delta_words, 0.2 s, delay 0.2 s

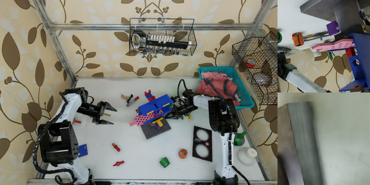R 161 883 517, -83 55 -10, 55 83 6, 0. L -141 707 417, 83 55 0, 18 -26 95, 64. Camera 893, -1 78 63, 100 2 0

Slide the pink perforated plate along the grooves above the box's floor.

R left 46 up 14 near 34 tipnear 2 ccw 4 tipleft 3 L right 0 close 1
